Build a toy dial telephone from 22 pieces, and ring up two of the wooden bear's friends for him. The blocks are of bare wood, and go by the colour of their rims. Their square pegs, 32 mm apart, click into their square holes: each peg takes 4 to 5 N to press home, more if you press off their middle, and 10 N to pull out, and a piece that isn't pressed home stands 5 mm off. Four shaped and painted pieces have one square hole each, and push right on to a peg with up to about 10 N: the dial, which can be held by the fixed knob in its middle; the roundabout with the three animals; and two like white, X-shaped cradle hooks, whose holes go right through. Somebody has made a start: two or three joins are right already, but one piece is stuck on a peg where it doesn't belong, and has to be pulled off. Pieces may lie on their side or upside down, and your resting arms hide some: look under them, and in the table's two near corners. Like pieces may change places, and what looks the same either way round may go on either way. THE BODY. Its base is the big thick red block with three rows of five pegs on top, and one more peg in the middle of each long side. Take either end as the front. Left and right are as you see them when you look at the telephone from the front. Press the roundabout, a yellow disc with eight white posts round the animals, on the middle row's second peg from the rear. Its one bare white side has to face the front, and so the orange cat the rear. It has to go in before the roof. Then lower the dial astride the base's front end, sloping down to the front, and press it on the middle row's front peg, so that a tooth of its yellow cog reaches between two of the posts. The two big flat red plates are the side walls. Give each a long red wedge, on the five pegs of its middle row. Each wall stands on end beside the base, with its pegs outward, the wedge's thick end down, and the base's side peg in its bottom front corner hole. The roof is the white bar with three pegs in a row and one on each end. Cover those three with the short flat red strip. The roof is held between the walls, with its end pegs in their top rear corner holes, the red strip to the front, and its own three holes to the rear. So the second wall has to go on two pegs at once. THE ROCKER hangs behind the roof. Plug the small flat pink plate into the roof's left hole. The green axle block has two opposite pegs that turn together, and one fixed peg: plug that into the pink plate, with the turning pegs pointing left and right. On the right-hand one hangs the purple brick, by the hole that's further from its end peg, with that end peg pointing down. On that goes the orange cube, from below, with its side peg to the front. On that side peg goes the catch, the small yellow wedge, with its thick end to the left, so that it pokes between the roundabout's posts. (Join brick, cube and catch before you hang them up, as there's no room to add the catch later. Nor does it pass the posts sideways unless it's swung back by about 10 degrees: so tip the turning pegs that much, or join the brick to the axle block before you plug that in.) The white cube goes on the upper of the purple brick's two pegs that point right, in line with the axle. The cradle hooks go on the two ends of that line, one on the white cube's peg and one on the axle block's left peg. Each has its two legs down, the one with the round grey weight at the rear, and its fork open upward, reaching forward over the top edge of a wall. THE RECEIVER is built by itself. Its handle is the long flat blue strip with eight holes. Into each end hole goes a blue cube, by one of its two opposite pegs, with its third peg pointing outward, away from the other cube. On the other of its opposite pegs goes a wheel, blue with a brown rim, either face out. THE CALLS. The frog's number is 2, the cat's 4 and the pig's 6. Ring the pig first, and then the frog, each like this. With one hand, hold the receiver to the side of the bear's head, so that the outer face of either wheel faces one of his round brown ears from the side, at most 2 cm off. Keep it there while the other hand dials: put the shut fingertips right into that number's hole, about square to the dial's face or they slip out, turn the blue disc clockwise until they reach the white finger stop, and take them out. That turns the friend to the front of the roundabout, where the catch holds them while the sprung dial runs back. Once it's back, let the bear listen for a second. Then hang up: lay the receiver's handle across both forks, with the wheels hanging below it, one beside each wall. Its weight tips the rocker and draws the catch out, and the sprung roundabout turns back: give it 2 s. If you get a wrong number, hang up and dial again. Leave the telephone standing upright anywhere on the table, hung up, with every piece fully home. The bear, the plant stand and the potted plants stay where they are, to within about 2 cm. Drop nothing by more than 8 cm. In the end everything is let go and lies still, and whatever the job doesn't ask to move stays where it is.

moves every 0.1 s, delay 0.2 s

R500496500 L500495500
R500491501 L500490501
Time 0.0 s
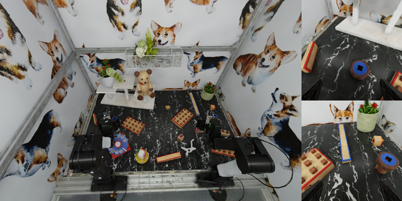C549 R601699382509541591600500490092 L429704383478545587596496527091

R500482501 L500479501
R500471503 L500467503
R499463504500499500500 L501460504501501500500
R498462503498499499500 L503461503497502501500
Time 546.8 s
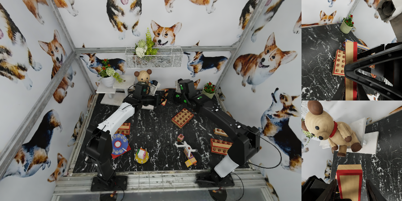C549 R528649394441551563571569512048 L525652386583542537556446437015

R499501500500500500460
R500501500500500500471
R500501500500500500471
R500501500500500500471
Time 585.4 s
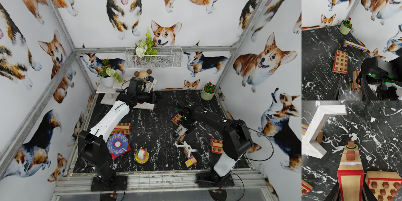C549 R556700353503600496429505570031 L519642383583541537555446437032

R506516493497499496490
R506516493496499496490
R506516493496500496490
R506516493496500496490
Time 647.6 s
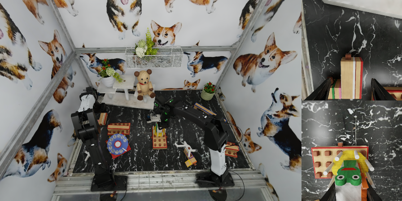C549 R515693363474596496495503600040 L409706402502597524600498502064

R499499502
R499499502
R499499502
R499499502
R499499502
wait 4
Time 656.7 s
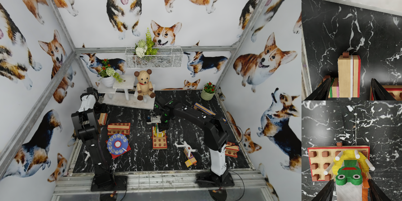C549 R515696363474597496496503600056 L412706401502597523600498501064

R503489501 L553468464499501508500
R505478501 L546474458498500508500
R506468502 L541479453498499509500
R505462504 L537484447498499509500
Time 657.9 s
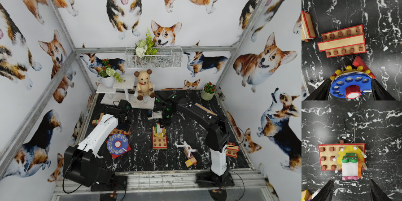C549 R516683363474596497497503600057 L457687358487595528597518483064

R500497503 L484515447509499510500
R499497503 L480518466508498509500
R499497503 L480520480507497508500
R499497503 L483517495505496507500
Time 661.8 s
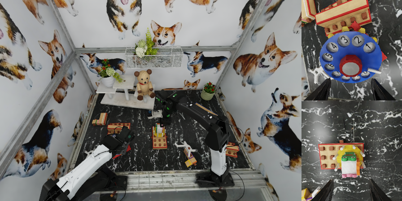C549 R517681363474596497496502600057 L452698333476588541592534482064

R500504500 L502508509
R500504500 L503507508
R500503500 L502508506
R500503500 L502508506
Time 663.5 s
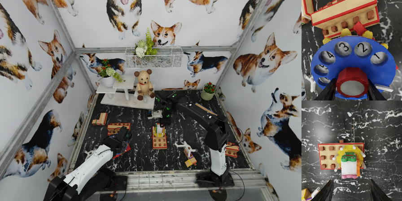C549 R517682363474597497496502600057 L450705337475587543592535483046

L503501500499501498460
L503501500499501498460
L503501500
L503501500
L503501500
L503501500
L503501500
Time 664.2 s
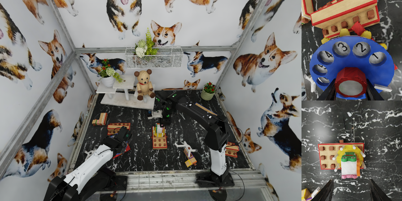C549 R517682363474597497496502600057 L449705337474587542592536482042

L503501499
L503500500
L503500500
L503500500
L502500500
L502500500
L503500500
R507497502500503501500 L503493500
R514494504500507501500 L503487500
R527489508501513502500 L503473500
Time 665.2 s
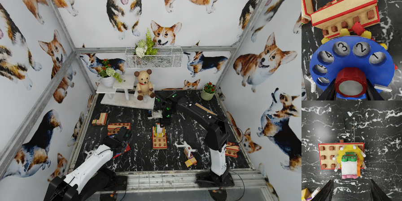C549 R517683363474597496496503600057 L449705337475587542592535482042

R535479510503518504500 L503461500
R536472509506519505500 L502451491
R532468509507519506500 L502448480504499500490
R523473506507516505500 L505454467504501501490
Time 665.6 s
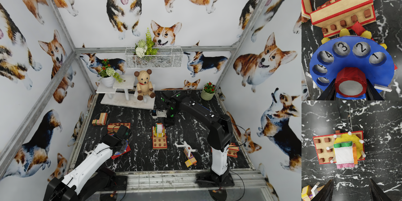C549 R526685365477597496508506599057 L450700335477589539592533480042

R519479505506513504500 L507459461503503502490
R513484504505510503500 L522466477503506503490
R510485503505508503500 L536469495504508503490
R505485503505506503500 L550474510506510502490
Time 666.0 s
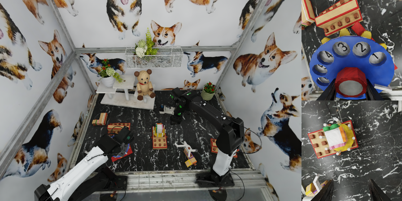C549 R535680367474597502522504597057 L455689328482590541591531473042

R502485502505504503500 L558480517508511501490
R500485502505502503500 L563484516509511498490
R499486502505502503500 L566484514510511496490
R500486502505502503500 L570485513510511495490
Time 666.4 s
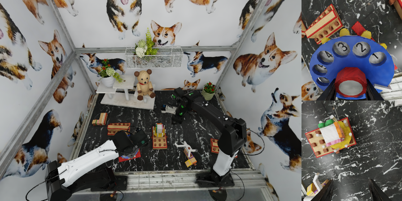C549 R537680367474597504528504596057 L473686325485591539583533454042

R500486502504502503500 L571488510510511495490
R500485502504501503500 L572490510509510495490
R499485502505501503500 L572491511509509495490
R499485501505501503500 L565490519509505495490
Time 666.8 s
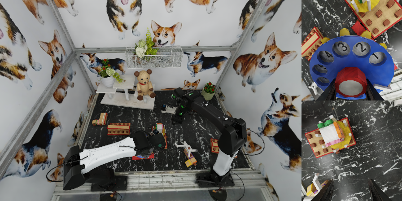C549 R537680368474597504528504596057 L494687325492591541575533442042

R498485501504501503500 L557488526509502495490
R498485501504501503500 L542491526509500495490
R498485501505501503500 L530495524508500496490
R498485501505501503500 L515498518508500497490
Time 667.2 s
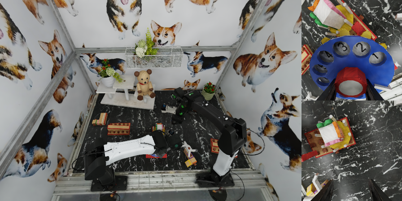C549 R538680368474597504528504596057 L512689327496591542571532438042

R499485501504501503500 L508498514507499498490
R499485501504501503500 L507493510507500497490
R498485501504501503500 L504493509507499498490
R498485501504501503500 L502493508507499499490
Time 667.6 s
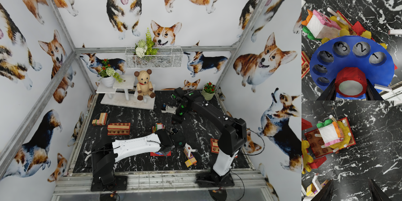C549 R538680368474597504528504596057 L518692331498590543571531437042

R498485501505501503500 L500493507506499500490
R499485501504501503500 L500493507506499500490
R499485501504501503500 L500493507506499500490
R498485501504501503500 L500493507506499500490
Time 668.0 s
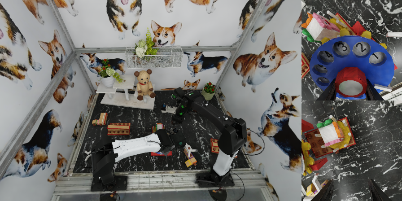C549 R538680368474597504528504596057 L520692331499590543572531437042

R498485501504501503500 L500493507506499500490
R498485501504501503500 L500493507506499500490
R498485501504501503500 L500493507506499500490
R499485501504501503500 L500494505505499500490
R499485501504501503500 L500495503503499500490
R498487501504501502500 L501496502
R498491501503500502500 L501496501
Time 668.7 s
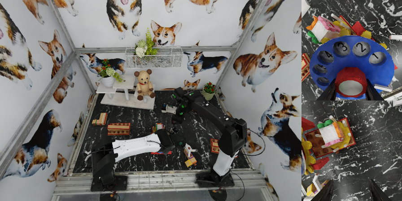C549 R538679368474596505529503596057 L519691333498589546572533439042

R498492502 L501496501
R498493502 L501496501
R498493501 L501496501
R498493502 L501496501
R498493502 L501497501
R498493502 L502497500
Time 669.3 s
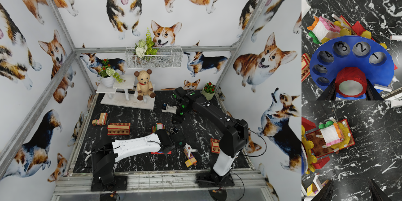C549 R538678368473596506529502596057 L519691333498588547572534439042

R498493501 L502497500
R498493501 L502497500
R498493502 L501497500
R498493502 L502497500
R498494502 L502497500
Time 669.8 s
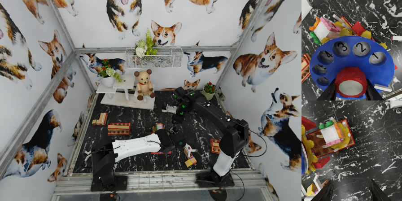C549 R538678368473596506529502596057 L519691333498588548572534439042

R498494502 L502497500
R498494502 L502503499502499499490
R498494502 L501515497503499500490
R498494502 L501521496504498501490
R498494502 L500521496
R498496501 L499514497
R499498501 L499506500
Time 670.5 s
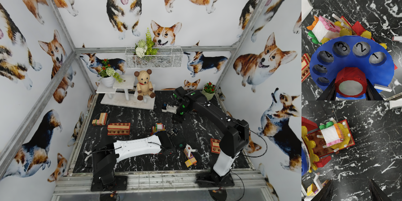C549 R538677368473596507529502596057 L519692333497587550572536441042

L499503500
L498503499
L497503499
L497504499
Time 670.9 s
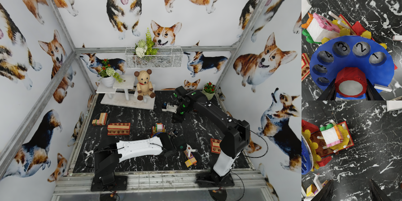C549 R538676368472596508529500596057 L520695333496586550572537442042

L497504499
L497504499
L497504498
L497504499
L497503498
L498502499
L498502499
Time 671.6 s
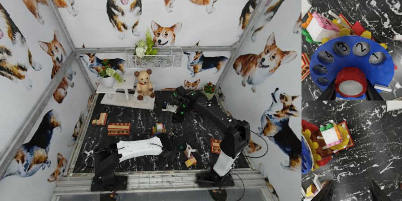C549 R537676368472596508529500596057 L519696333496586551572537442042

L498502499
L498502498
L498502499
L498501499
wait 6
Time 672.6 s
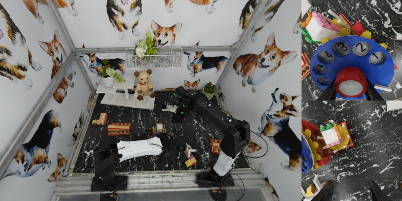C549 R537676368472596508529500596057 L519696333496586551572537442042

hold
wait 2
L500502499
L500506499499500501490
L500507499499500502490
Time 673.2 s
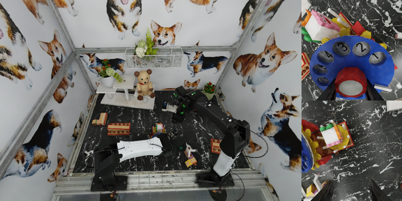C549 R537676368472596508529500596057 L519697333496586551572538442042

L501507500
L500507500499500503490
L501508500498500503490
L500509500
L500510501499500502490
L500510502
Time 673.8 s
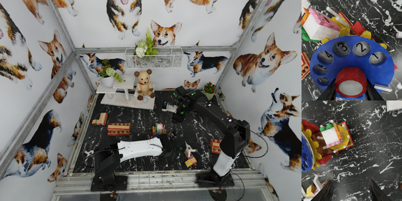C549 R537676368472596508529500596057 L519697332495586551572538442042

L500512502499500500490
L500512503
L501511503500500499490
L502508502
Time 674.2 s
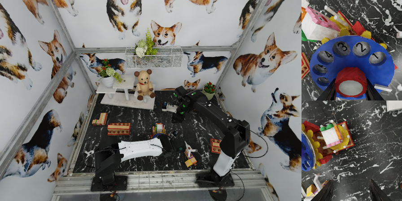C549 R537676368472596508529500596057 L519699333496586551572538442042

L502507502
L502505502
L501504502
L500504502
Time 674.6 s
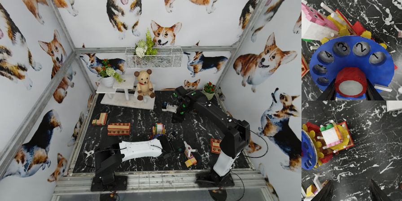C549 R537676368472596508529500596057 L519701333497586551573537442042

L500504502
L500503502
L500503502
L500503502
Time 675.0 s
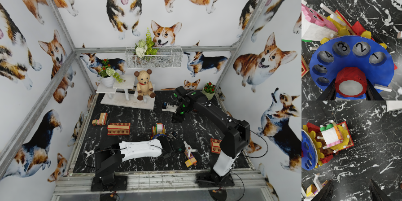C549 R537676368472596508529500596057 L519701333497586551573537442042

L500503502
L500503502
L500503502
L500503501
L500503501
L500503500
L500502500
L500502500
L500502500
L500502500
L500502500
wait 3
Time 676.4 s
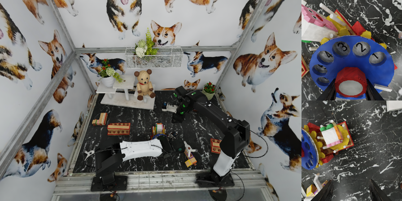C549 R537676368472596508529500596057 L519702333496586551573537442042

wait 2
L500503500
L500506500499500501490
L500508499499500502490
L499510499498500503490
L499508499
L499508499
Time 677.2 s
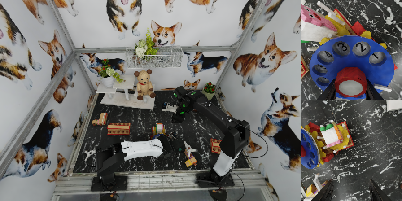C549 R537676368472596508529500596057 L519703333496586551572538442042

L499508499
L499508499
L499508499
L499507499
L499507499
L499507499
L498509495497501501490
L496510492495501501490
L496511491495501501490
L495511490495501501490
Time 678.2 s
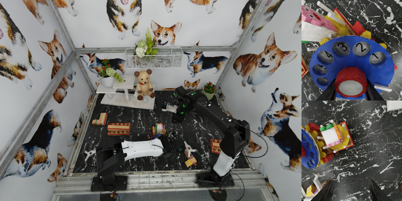C549 R537676368472596508529500596057 L519703333495586551572538442042

L495511490494501501490
L495511489494501501490
L495512488494501501490
L495512488493501501490
L495512487493501501490
L495513487493502501490
L494513488493501502490
L494513489494501502490
L494512491495500501490
L494511494496500501490
L496508496498500500490
L498504498499500499490
L498504498
L498505498
L498505498
L498504498
L498504498
L498505498
L498505498
L498504498
L498504498
L498505498
L498505498
L498505498
L498504498
L498505498
L498504498
L498504498
L497511497498500500490
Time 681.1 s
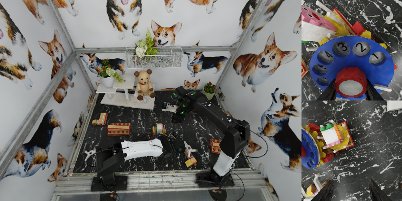C549 R537676368472596508529501596057 L519703333496586550572538442042

L496518495497500501490
L493523492495500502490
L491527488492500504490
L488533484489500506490
L485538480486500508490
L482543476483501510490
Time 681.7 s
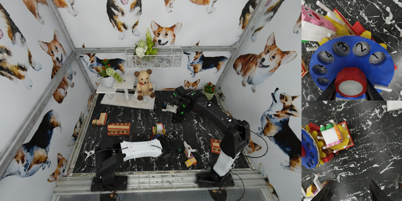C549 R537676368472596508529501596057 L519703333497586551572537442042

L479544474482501511490
L477542470480501512490
L474546467478501513490
L474546467478501513490
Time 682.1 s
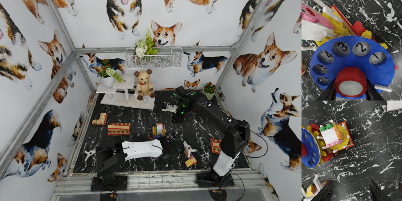C549 R537676368472596508529501596057 L519705333496586550572537442042

L475545467478501513490
L475545467478501513490
L475545467478501513490
L481537475483501510490
L487528483488501507490
L492520489492501505490
L495512494496500503490
L501501502501500499490
L506490509506499496490
L506490508506499496490
L506491508505499496490
L506491508505499496490
L506491508505499496490
L504496505503499498490
L501502501501500499490
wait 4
R510502502501501498500
R520504505502501496500
R534507508503501494495
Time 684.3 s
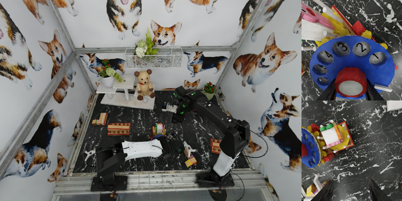C549 R537676368472596508529501596057 L519705333496586550573537442042

R544505510505501493495
R546502509506500492500
R546498507507499492500
R546496505508498492500
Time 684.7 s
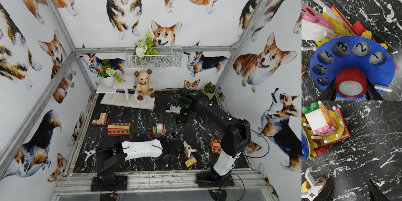C549 R547682370477597506531501595053 L519705333496586550573537442042

R546498503507498492500
R547499501506498491500
R547499500505497490500
R546500498505497490500
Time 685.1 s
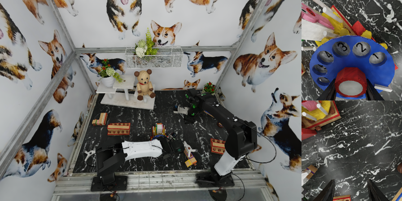C549 R560685371484598509532497595053 L519705333496586550573537442042

R547500495504497490500
R547501492503497490500
R545500492503497490500
R545501489502497490500
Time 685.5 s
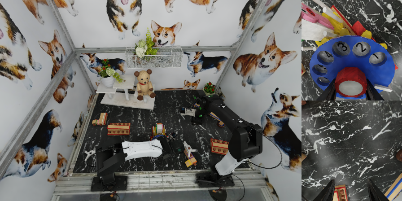C549 R572687370491599509531494595053 L519705333496586550573537442042

R545501487501497490500
R544501485501497490500
R544501483500497490500
R543502480499497489500
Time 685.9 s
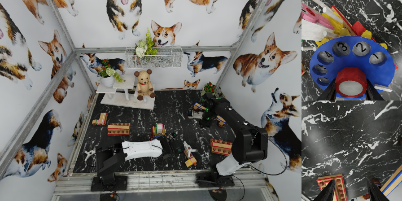C549 R586691367499600508530493595053 L519705333496586550573537442042

R541502479499497490500
R540503476498496490500
R540503474497496490500
R538503474497496490500
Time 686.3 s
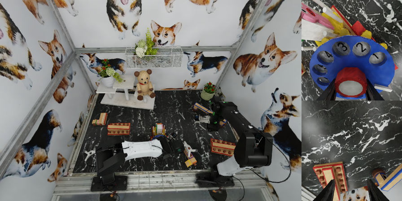C549 R600694360507600505529493595053 L519705333496586550573537442042

R537504472496496490500
R535504470495496490500
R534504469494496491500
R530504469494496491500
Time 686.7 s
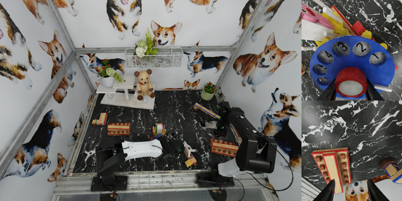C549 R609697353513599501528496596053 L519705333496586550573537442042

R526503472495496492500
R521502475495496493500
R517499482497497494500
R514501486497498495500
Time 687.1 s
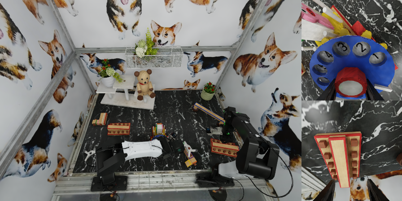C549 R618701343519598494526501597053 L519705333496586550573537442042

R512502487498498496500
R511502488498498496500
R510501489498498496500
R508500491499499496500
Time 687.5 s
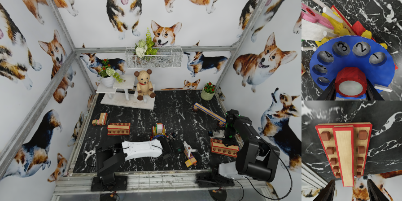C549 R622704339521597492525503597053 L519705333496586550573537442042

R508501493499499497500
R507502494499500497500
R507502495499500497500
R505501495499500497500
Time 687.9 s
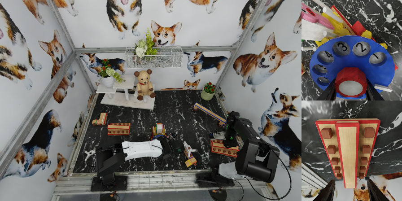C549 R623706337521597491524504597053 L519705333496586550573537442042

R505499495
R504498495
R504498494
R504498494
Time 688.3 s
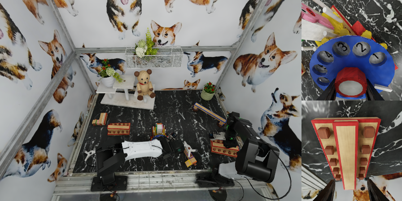C549 R623707338522597492524503597053 L519705333496586550573537442042

R504498493498500498500
R504497493498500498500
R504497493498500498500
R503497494498500498500
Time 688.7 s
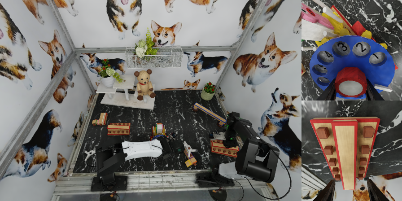C549 R624707338522597492524502597053 L519705333496586550572537442042

R503497494498500498500
R503497494
R503497494498500498500
R503497494498500498500
R503497494
R502497494
R502498495
R501498495
